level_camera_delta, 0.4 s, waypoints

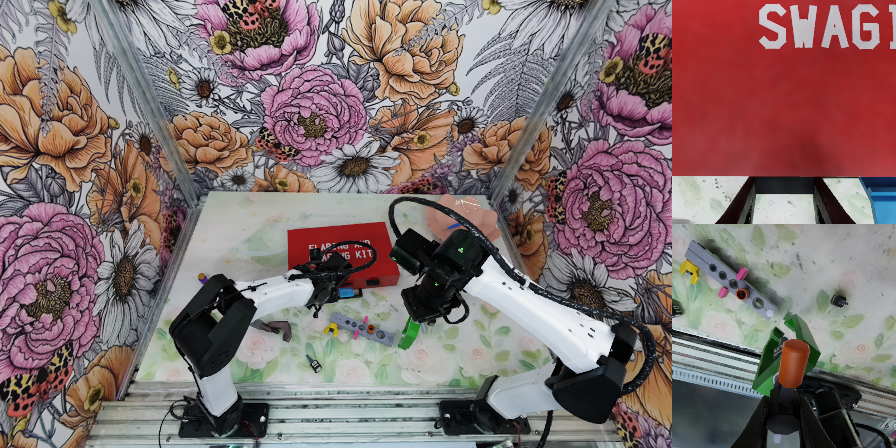R 190 655 301, -2 100 4, 95 1 31, 22. L -45 828 450, -5 88 47, 99 0 11, 40. Camera 881, 1 76 65, 100 -1 0

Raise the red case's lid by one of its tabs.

R500500500500500500489 L496413523516499502495
